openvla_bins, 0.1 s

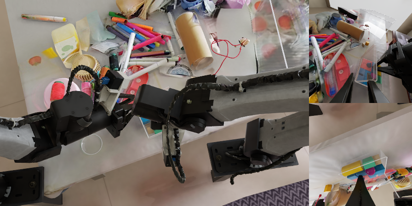R 25 33 703, -19 6 98, -98 -2 -19, 0. L -49 -1 675, 75 -32 58, 64 60 -48, 30. Camera 700, 0 -38 -93

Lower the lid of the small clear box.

128 128 128 128 128 128 0 128 127 129 125 130 126 82
